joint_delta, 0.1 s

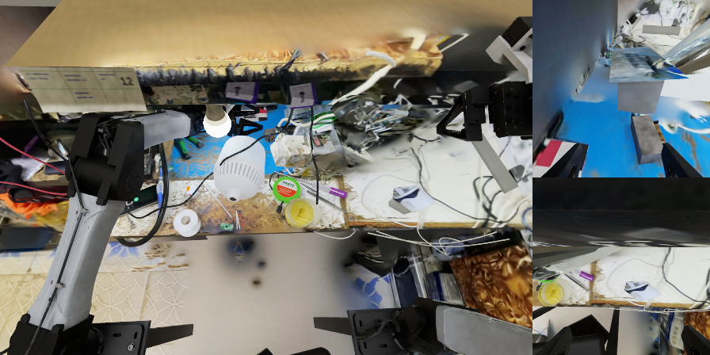R joints -13 77 98 -83 -6 -12, 278 -353 303, 47 1 -88, 1 -100 0, 95. L joints -18 156 119 9 64 24, 549 -24 52, 10 -97 -21, -99 -11 3, 69. Camera 40 -9 560, 51 -6 -86, -4 -100 4

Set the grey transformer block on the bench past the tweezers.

L499501507485500510509
